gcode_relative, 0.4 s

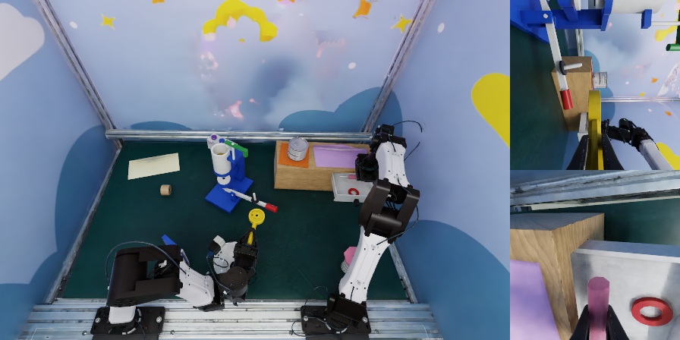R 456 -465 132, 26 -1 -97, -96 6 -26, 16. L 214 -54 153, 97 -23 0, 0 0 100, 13. Camera -131 -47 880, 63 -2 -77, -1 -100 2

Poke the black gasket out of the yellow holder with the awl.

T1 G91 G1 X-3.3 Y-0.4 Z-7.4 A0.0 B0.9 C0.9 S0.0
T2 G91 G1 X0.0 Y0.0 Z0.0 A0.0 B0.0 C0.0 S0.0
